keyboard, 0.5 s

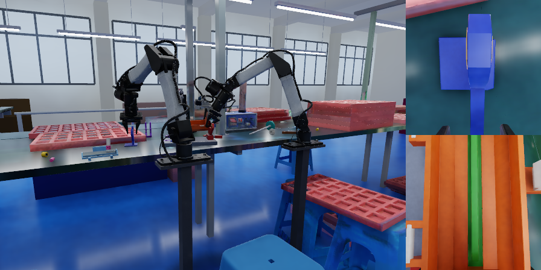R 17 183 1341, -53 83 14, -15 -25 96, 68. L -348 210 1229, -7 97 25, 97 1 25, 37. Camera 288, 0 18 98, 100 0 0

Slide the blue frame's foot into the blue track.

R> x40 L> d2 f9 w1 k1
